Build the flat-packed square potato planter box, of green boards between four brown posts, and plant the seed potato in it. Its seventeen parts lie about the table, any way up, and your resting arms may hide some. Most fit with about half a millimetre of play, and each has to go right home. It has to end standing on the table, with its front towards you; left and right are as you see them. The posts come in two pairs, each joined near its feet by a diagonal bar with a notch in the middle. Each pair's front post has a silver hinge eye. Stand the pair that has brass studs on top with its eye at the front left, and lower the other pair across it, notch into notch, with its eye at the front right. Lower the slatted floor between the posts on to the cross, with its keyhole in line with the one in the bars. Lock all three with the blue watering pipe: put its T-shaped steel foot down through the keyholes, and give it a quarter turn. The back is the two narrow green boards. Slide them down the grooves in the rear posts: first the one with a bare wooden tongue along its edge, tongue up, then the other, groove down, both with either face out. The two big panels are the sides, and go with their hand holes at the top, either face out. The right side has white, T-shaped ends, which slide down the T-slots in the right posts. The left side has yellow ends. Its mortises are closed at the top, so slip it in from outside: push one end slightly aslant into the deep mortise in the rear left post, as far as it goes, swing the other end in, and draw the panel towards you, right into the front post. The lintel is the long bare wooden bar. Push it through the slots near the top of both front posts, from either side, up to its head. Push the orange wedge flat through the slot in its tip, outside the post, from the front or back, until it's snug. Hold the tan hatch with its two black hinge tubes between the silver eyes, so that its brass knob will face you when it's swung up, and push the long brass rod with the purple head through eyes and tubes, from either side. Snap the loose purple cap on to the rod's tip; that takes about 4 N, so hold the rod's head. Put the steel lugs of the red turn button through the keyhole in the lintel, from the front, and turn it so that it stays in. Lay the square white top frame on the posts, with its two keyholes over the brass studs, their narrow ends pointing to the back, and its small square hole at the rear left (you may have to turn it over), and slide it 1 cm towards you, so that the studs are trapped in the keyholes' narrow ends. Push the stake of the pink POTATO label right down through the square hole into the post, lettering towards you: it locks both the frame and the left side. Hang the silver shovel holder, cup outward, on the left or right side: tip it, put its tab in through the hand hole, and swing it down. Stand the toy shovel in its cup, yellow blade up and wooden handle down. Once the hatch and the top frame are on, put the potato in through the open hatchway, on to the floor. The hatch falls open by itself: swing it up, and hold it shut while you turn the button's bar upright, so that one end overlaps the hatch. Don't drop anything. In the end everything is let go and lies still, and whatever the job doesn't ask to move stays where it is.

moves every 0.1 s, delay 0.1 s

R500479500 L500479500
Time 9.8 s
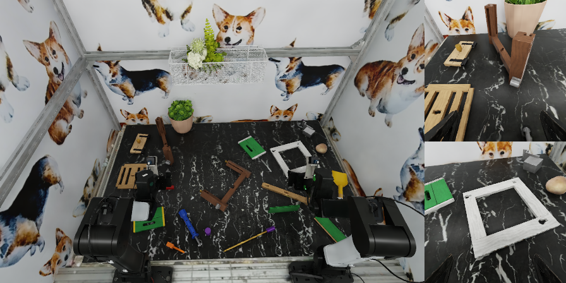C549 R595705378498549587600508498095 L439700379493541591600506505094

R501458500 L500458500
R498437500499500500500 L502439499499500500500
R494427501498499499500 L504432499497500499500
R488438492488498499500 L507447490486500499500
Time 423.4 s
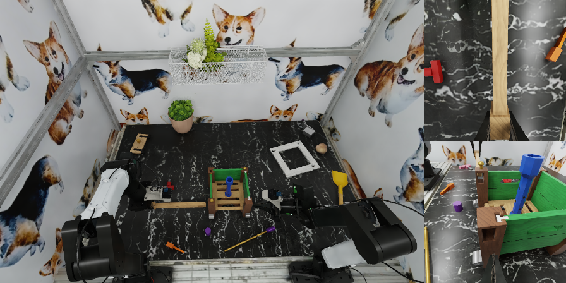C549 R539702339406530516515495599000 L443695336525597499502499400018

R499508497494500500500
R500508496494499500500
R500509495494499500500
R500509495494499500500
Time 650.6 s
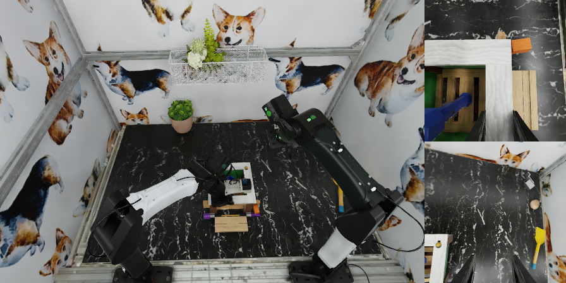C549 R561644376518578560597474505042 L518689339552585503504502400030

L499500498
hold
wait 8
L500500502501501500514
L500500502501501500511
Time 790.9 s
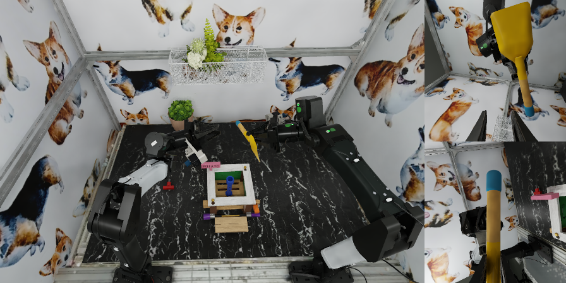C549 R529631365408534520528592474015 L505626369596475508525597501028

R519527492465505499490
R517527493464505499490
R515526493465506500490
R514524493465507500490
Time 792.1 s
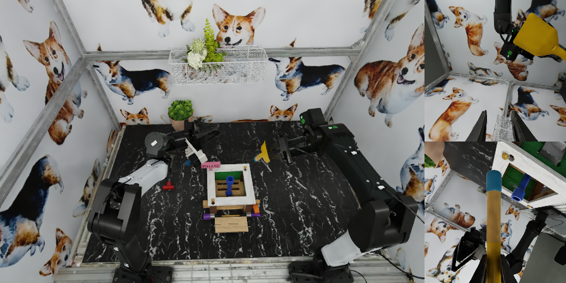C549 R542652361414550508518544412015 L505626369596475508525597501028

R497539489465510501490
R495536491469509501490
R495530493474508501490
R495523495480506501490
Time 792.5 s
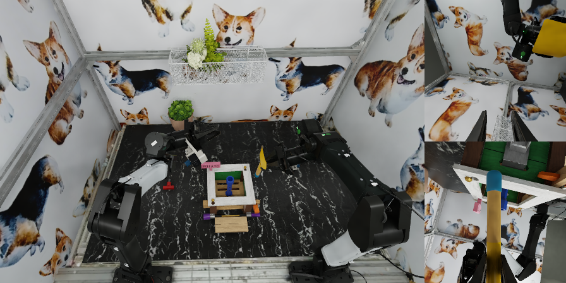C549 R543663358415552503509519402015 L505626369596475508525597501028

R495520495484504501490
R496518496487503501490
R496518496488502501490
R496517495489501501490
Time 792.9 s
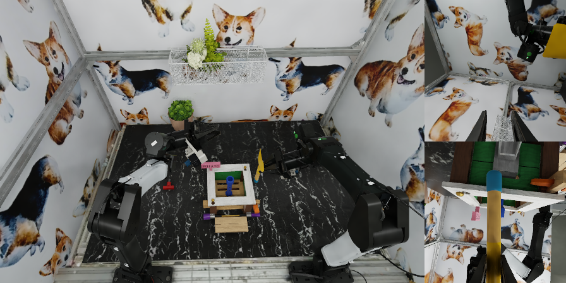C549 R542668358415552502504511401015 L505626369596475508525597501028

R496515495490501501490
R496516495489500501490
R497516495489500500490
R497514495489500500490
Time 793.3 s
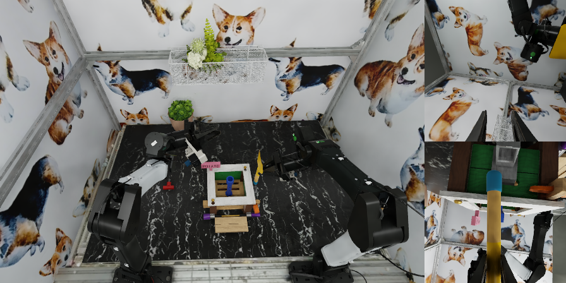C549 R542670358414552502504510401015 L505626369596475508525597501028

R497513494490500500490
R497511493490500500490
R497510493490500501490
R497509494490500500490
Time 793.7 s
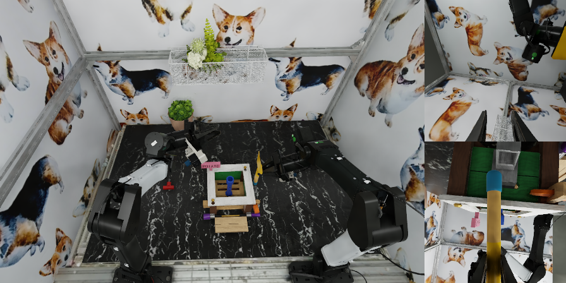C549 R542671358414552502504510401015 L505626369596475508525597501028

R498509494490501500490
R498507494491500500490
R499504494493500501490
R499502495495500501490
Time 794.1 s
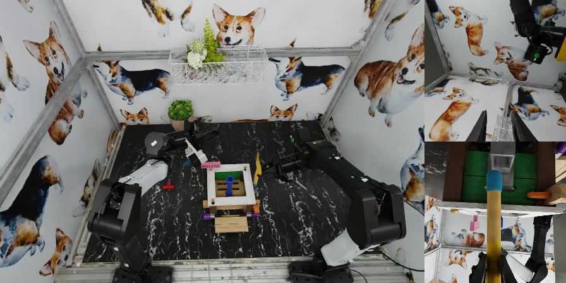C549 R541673357415552500503505400015 L505626369596475508525597501028

R499500497497500501490
R499499498
R499499498
hold
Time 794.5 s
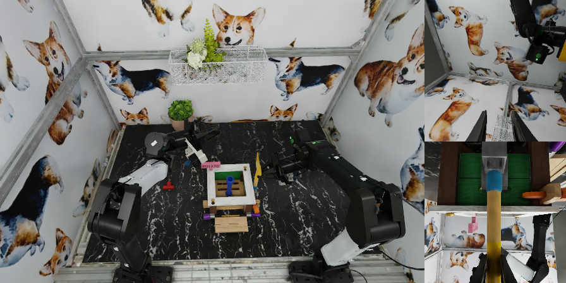C549 R541674357415552498503501400015 L505626369596475508525597501028

hold
hold
hold
R502505502500500502490
R503509503500499503490
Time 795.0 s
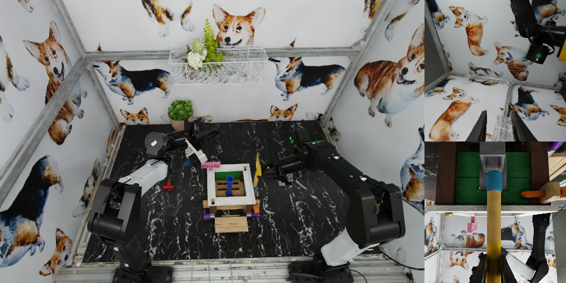C549 R541674356414551497503501400015 L505626369596475508525597501028

R503516504
R502520505503499502490
R502513506504500501490
R503518506504500499490
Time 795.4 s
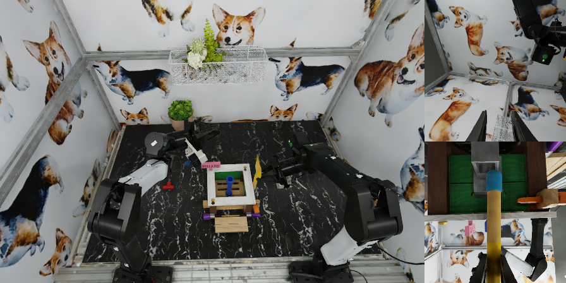C549 R541677356412547495504498400015 L505626369596475508525597501028

R504523506504501496490
R504526506503501495490
R503526505503500494490
R503528505503500492490
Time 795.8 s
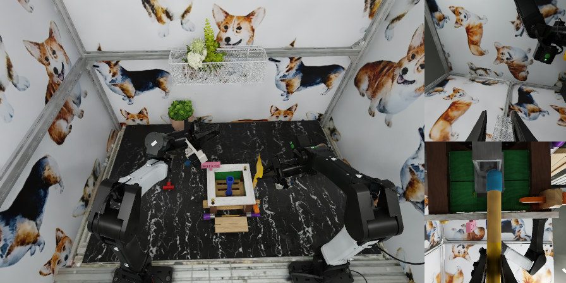C549 R541677356409542496504498400015 L505626369596475508525597501028

R503531505503500491490
R503534505503500491490
R503537506503500490490
R503539506503500489490
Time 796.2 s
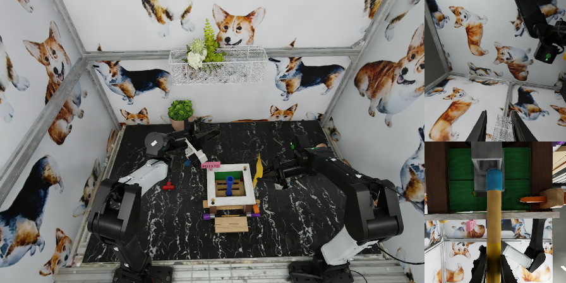C549 R541677356408539496504498400015 L505626369596475508525597501028

R503539506503500488490
R503539506503500487490
R504539506503500487490
R504539506503500486490
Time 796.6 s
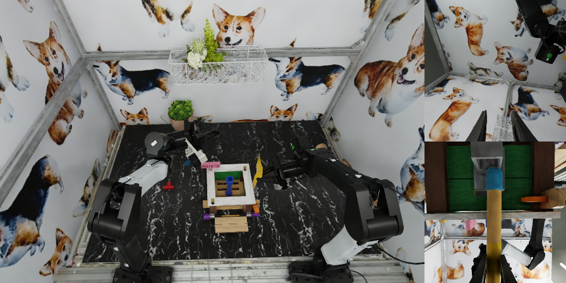C549 R541677356407537496504499400015 L505626369596475508525597501028

R504539505503500486490
R504539505503500486490
R504539506503500486490
R504539506503500486490
R504539506503500486490
R504539505503500486490
R504539505503500486490
R504539505503500486490
R504539506503500486490
R500500500500500500490
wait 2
R500503500
R501505502501500496490
R501508503502500494490
R502511504503499491490
R502512505503499490490
R502512505503500490490
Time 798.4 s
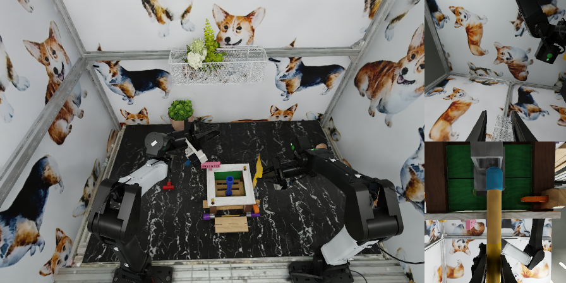C549 R541677356407537496504499400015 L505626369596475508525597501028

R503512505503500491490
R503512505503500492490
R503512505503500492490
R503512505503500492490
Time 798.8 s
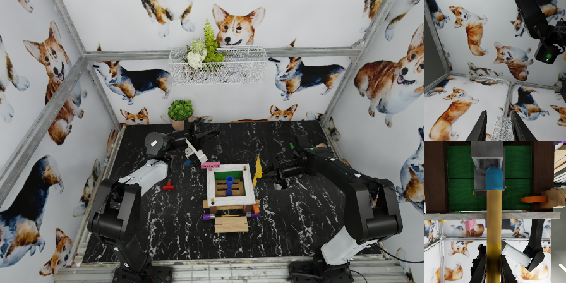C549 R540677356408539495505499400015 L505626369596475508525597501028

R503512505503500493490
R503512505503501493490
R503511505502501494490
R503511505502501494490
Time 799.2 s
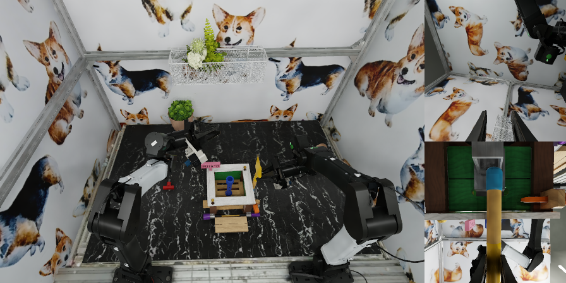C549 R540677356408540495505499400015 L505626369596475508525597501028

R503511505502501494490
R503511505502501494490
R503511505502501494490
R503511505502501494490
R503508505502501494490
R504505505502501494490
R504502505502501495490
R504499505502501496490
R504498504501501497490
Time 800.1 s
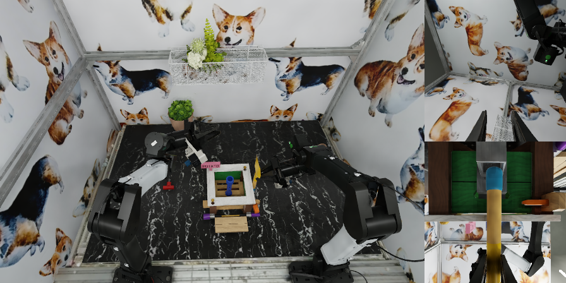C549 R541678356410544495505500400015 L505626369596475508525597501028

R502491502
R501489502
R501490502
R501490502501501502490
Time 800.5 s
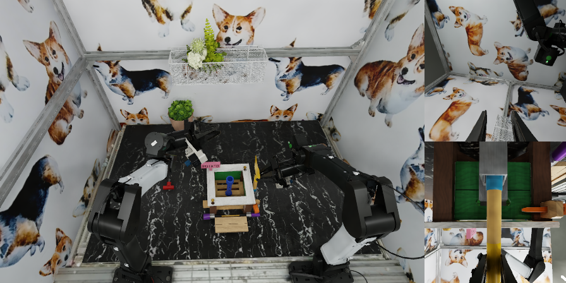C549 R541679357412547495506500400015 L505626369596475508525597501028

R501490502501501503490
R501490502501501503490
R501491501501501503490
R500491500
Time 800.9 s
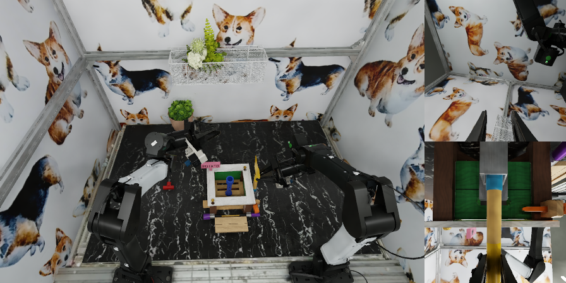C549 R541679357412547495506500400015 L505626369596475508525597501028

R500492500
R500492500
R500493500
R500494500
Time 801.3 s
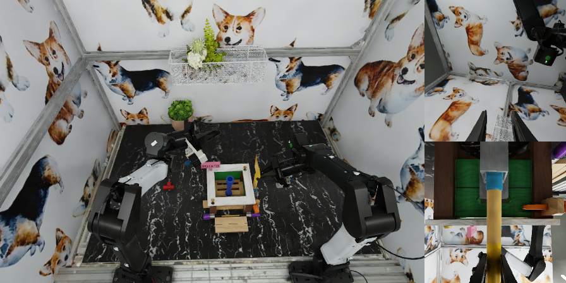C549 R541678357411546495505500400015 L505626369596475508525597501028

R499496500
R499498500
hold
hold
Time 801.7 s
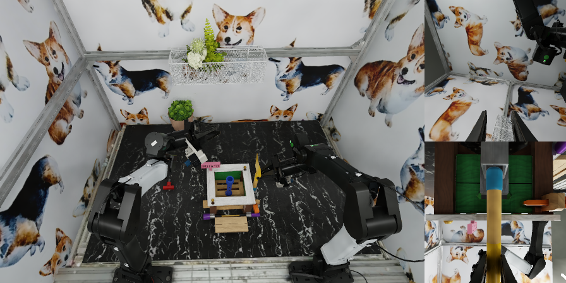C549 R541677357411545496505501400015 L505626369596475508525597501028

hold
R500499500
R501498501501501502490
R501498500
hold
R502502499
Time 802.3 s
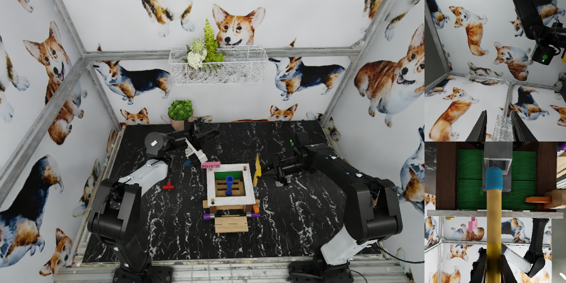C549 R541676357410544497505503400015 L505626369596475508525597501028

R502504498
R502505498
R501505498
R500505498
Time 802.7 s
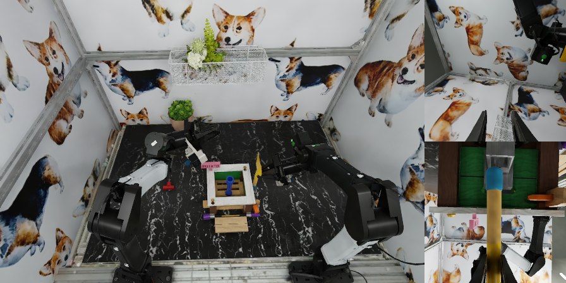C549 R541675358410543498504503400015 L505626369596475508525597501028

R500504499
R500502499
hold
hold
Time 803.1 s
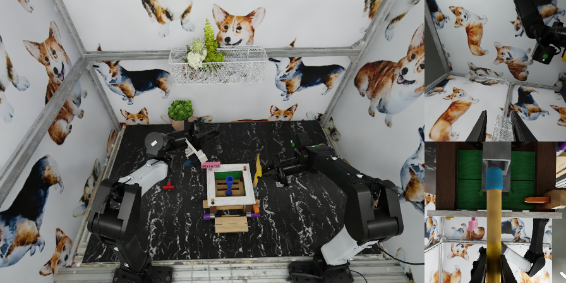C549 R541676357410543497504502400015 L505626369596475508525597501028

R498501499499499499490
R496501499
R497500499
R498500500
R498500500
R498501500
R498501500
R498500500
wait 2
